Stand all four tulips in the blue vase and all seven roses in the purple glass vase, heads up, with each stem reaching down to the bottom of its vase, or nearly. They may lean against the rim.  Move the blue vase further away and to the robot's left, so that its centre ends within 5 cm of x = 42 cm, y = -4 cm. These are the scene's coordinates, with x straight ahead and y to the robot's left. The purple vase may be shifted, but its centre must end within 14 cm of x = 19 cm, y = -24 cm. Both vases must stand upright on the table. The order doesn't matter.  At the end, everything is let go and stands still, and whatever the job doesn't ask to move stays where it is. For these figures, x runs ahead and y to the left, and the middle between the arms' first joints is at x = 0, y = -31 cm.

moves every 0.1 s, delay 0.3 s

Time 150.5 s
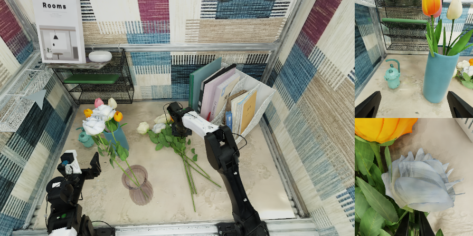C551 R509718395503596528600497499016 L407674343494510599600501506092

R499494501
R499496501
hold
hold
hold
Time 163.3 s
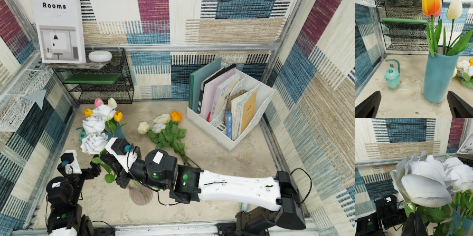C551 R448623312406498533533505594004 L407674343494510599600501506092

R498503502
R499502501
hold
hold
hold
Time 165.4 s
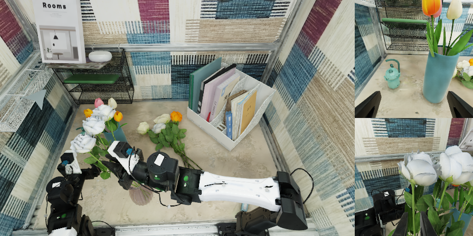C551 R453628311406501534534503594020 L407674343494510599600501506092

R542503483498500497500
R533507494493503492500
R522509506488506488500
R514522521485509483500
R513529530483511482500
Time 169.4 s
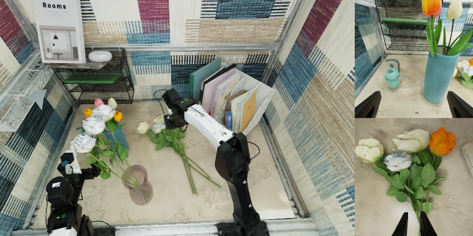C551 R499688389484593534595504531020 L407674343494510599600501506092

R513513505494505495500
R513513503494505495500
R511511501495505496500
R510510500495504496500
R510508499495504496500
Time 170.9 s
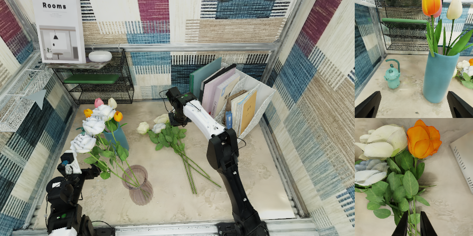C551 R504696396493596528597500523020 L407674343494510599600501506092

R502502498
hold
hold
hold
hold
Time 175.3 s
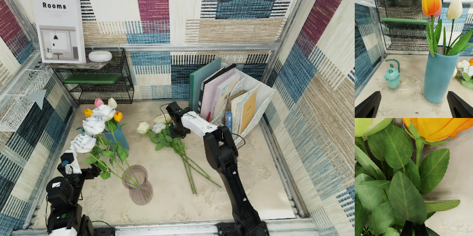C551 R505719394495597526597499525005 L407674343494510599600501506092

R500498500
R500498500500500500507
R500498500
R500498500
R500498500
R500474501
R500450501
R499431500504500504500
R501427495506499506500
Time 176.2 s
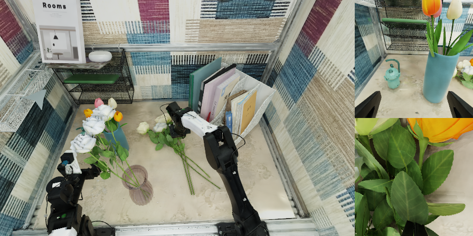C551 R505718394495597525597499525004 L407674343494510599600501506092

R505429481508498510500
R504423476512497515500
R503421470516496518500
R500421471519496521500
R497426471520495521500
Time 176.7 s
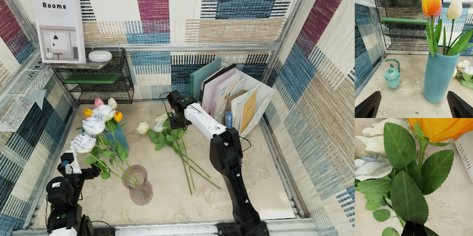C551 R505694391488594531597504526004 L407674343494510599600501506092

R495431469520495520500
R494433466520495520500
R494434464520494520500
R494433461520494521500
R494432460521494521500
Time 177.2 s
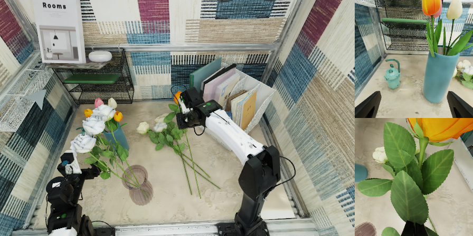C551 R509667376467581548593519533005 L407674343494510599600501506092

R495434460521493521500
R495435459522493522500
R495437461522492522500
R495439461522492521500
R495439462523492521500
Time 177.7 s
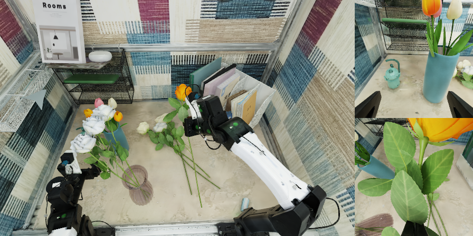C551 R509644357446558561584529547005 L407674343494510599600501506092

R496440462523492521500
R497441463523492521500
R499440463523492522500
R500441463523492522500
R501441463523492522500
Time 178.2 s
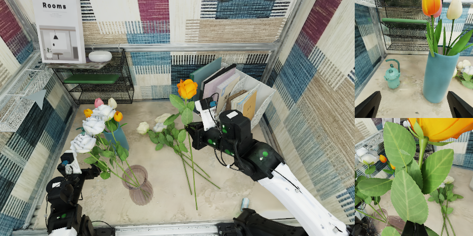C551 R509624340429529564570532564005 L407674343494510599600501506092

R502439463523492522500
R503438463523492522500
R503438462523492521500
R504438462523492521500
R503436462523492521500
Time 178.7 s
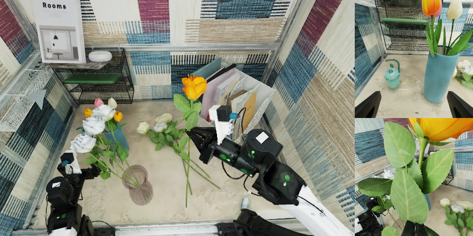C551 R509606323417496555552528581005 L407674343494510599600501506092

R502437463523493521500
R497437464524495520500
R494435465525498521500
R488454482522504518500
R484476497519508516500
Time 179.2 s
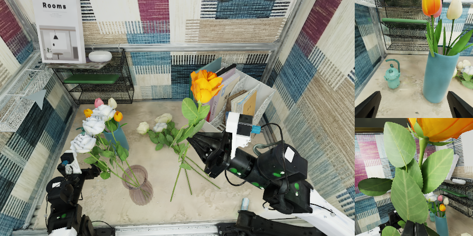C551 R506587306412467535531515594005 L407674343494510599600501506092

R493488507512510512500
R492497508507507509500
R495497507504504508500
R493500507503503507500
R493502506502502506500
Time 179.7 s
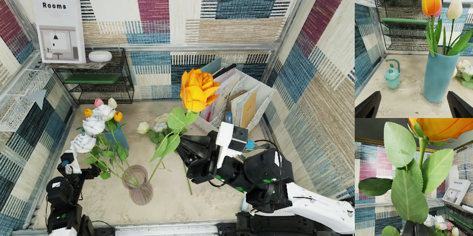C551 R497581302417452527532499595005 L407674343494510599600501506092

R494501505502502506500
R496501505501501505500
R498500504501501505500
R499500504501501505500
R497501503501501505500
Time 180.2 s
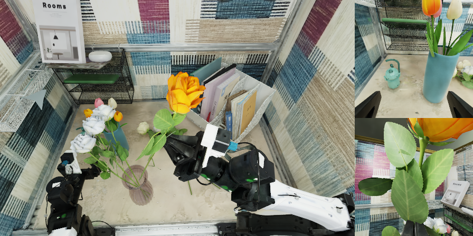C551 R492583304418450528533498594005 L407674343494510599600501506092

R496503503501501504500
R497502503501501504500
R501500502501501504500
R503498501501500504500
R504497501500501504500
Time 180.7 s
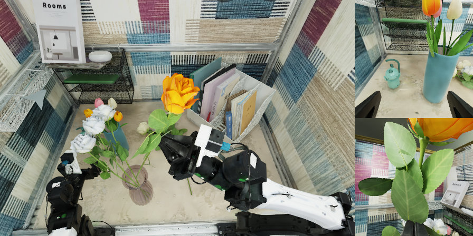C551 R489585305419449528534499594005 L407674343494510599600501506092

R504498501500500503500
R503499500
R503499500
R502499500
R502498500
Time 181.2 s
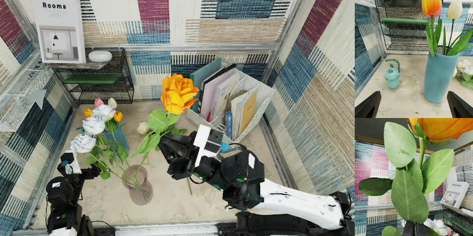C551 R489585305420447528534499594005 L407674343494510599600501506092

R502498500
hold
hold
hold
R489511499500502497500
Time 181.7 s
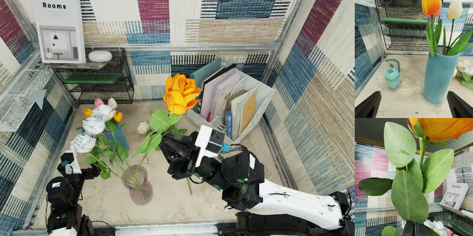C551 R490584305421446528534499594005 L407674343494510599600501506092

R478521499501503493500
R474525499501504492500
R468530499501504490500
R468532498501504489500
R472527497502504491500
R472529498502503491500
R472531498502503491500
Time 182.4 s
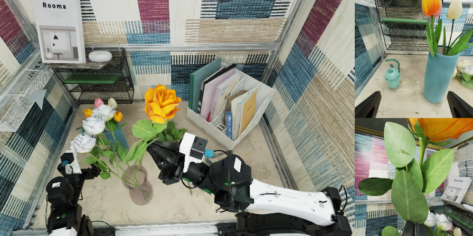C551 R480594304416455530535496594005 L407674343494510599600501506092

R477526498502502492500
R476528498502501492500
R475529498503501492500
R479524498502501493500
R478530498502501493500
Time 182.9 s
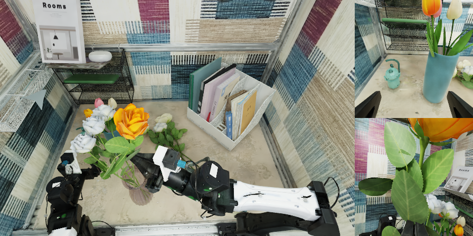C551 R471604303412464530535492593005 L407674343494510599600501506092

R479532499502501493500
R481530500502501494500
R481535501502501493500
R483534502502501493500
R484533503502501494500
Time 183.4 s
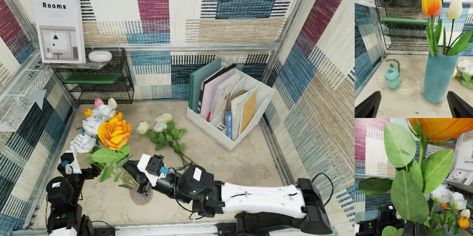C551 R463617304409473530534488593005 L407674343494510599600501506092

R488524503503501496500
R490520502502501496500
R492516503502501497500
R492515503502501498500
R492517503502501497500
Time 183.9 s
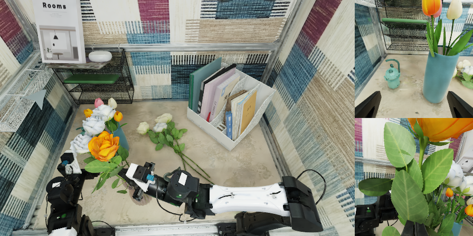C551 R458630304407482531534484593005 L407674343494510599600501506092

R493516502502501497500
R494512502502501498500
R494509502
R494509502503501499500
R494510502503501498500
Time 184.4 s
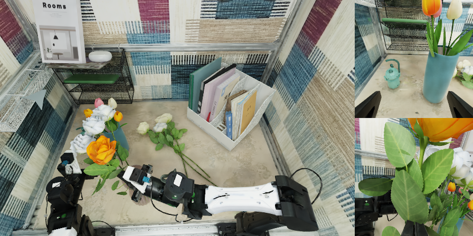C551 R456635305406485531534483593005 L407674343494510599600501506092

R495510502502500498500
R496506501
R497504501
R497503499
R497503499
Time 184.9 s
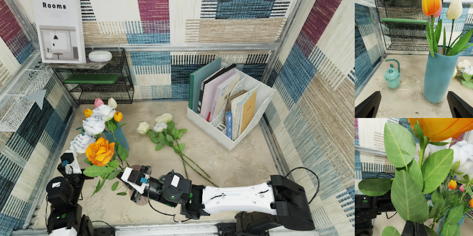C551 R456638306406486532534482592005 L407674343494510599600501506092

R497503499
R497503499
R497503499
R498502499
hold
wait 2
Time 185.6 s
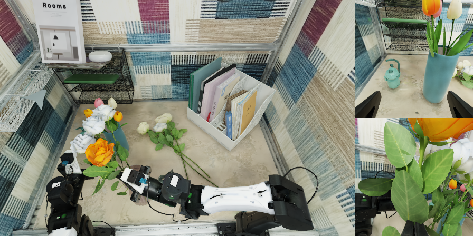C551 R455639306406487531533481592005 L407674343494510599600501506092

hold
hold
hold
R500501500500500500514
R500501500500500500513
R500501500500500500509
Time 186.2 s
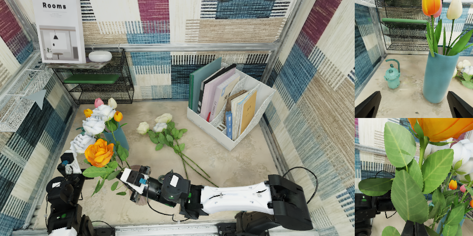C551 R455638306406486531533481592005 L407674343494510599600501506092

hold
hold
hold
hold
hold
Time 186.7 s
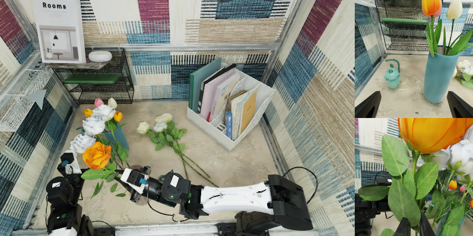C551 R455638306406486531533481592017 L407674343494510599600501506092

R514500495
R528500490
R541497486
R533487490
R533487489
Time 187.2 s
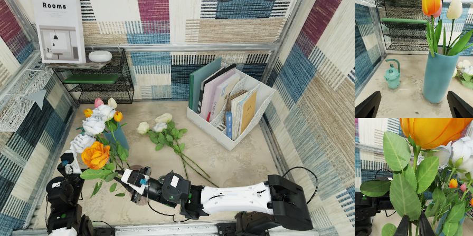C551 R457642305406488531533480592017 L407674343494510599600501506092

R534496490
R541504487499502497500
R532504497495504492500
R519506507490506487500
R509519522486509481500
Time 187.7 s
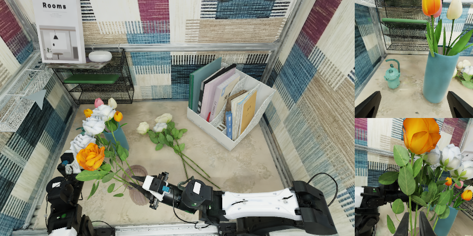C551 R472639300406485529532481593017 L407674343494510599600501506092

R506526531483510478500
R509529539482512479500
R510530540482512480500
R507524526486508485500
R506524524486507486500
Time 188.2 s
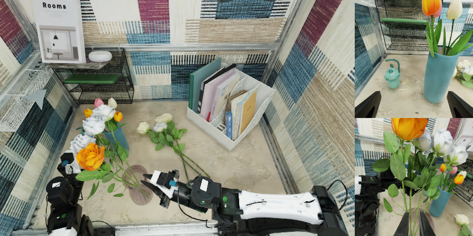C551 R477642307408505539538486591017 L407674343494510599600501506092

R506521526486507487500
R505513525488507490500
R506514527487507490500
R506516527487507489500
R505512525488507491500
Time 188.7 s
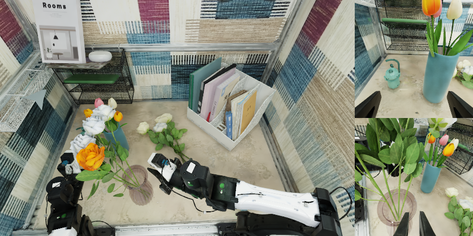C551 R480653321418530549548491587017 L407674343494510599600501506092

R505514526487507490500
R505516527487507489500
R504512526488507491500
R504515527488507490500
R505516528487507490500
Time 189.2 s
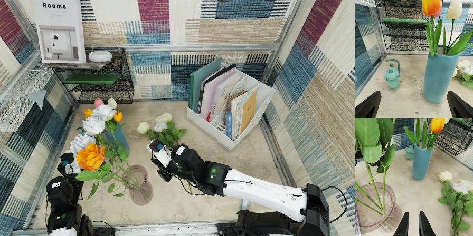C551 R481661333428548551556495583017 L407674343494510599600501506092

R505513527488507491500
R505515528487507490500
R505517527487507490500
R504516528487507490500
R506519528487508490500
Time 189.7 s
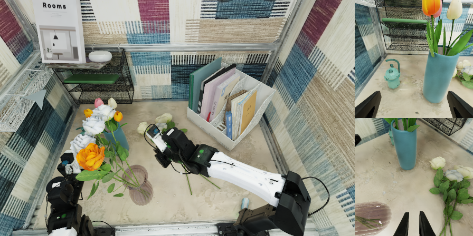C551 R482668346441564550563497578017 L407674343494510599600501506092

R506520528486508490500
R507519528487508490500
R507520529487508490500
R508522529486508489500
R508523530486508489500
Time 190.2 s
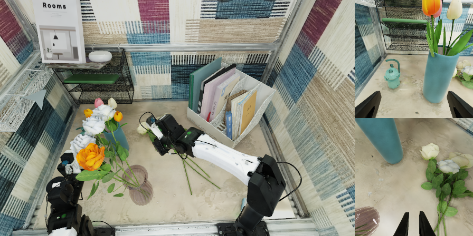C551 R482678362457578545571499571017 L407674343494510599600501506092

R510525529486509490500
R512527526486509490500
R512525523486508490500
R511517514489506492500
R511515509490506493500
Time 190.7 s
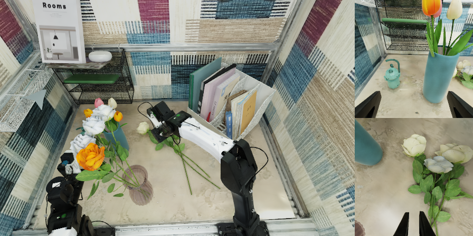C551 R482687376469587538577499564017 L407674343494510599600501506092

R511513505491505494500
R509511508493505495500
R510513507493505495500
R510512504493505495500
R509508502494504496500
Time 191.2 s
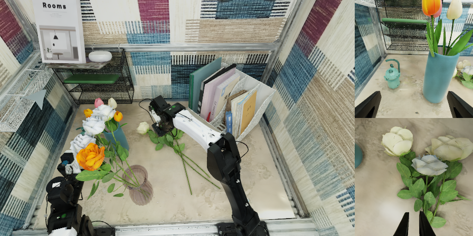C551 R483693384477591533580499559017 L407674343494510599600501506092

R508506501495504496500
R508505501495503496500
R507506502495504497500
R508507502495504496500
R509506499495503496500
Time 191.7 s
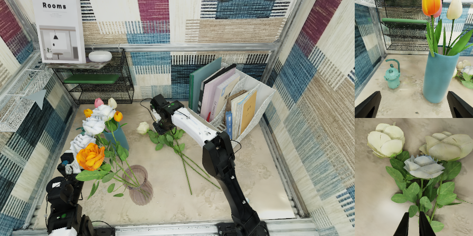C551 R484696387480593530582499557017 L407674343494510599600501506092

R508504497496503497500
R508502495496502497500
R507501495497502498500
R507501495497502498500
R506501496497502498500
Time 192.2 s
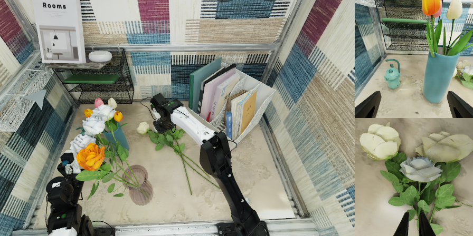C551 R485698389481594529583499556017 L407674343494510599600501506092

R506501496498502498500
R504500497
R502499499
hold
hold
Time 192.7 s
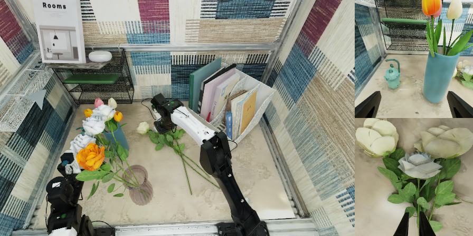C551 R486698388483595527584499555017 L407674343494510599600501506092

hold
R499498501
R499498501
R499498501
hold
R499498501
hold
R499498500
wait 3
R503514502
R505528503500499500500
R507537503
R505522506501498501500
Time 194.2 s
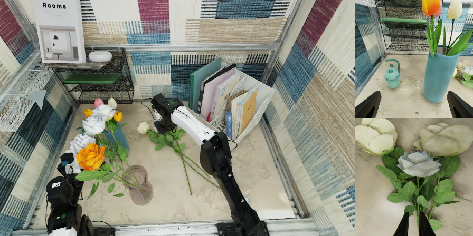C551 R486699388484595527584499554017 L407674343494510599600501506092

R500512509504497503500
R496508509505497504500
R498514504503497503500
R498511502502497502500
R498507503503498503500
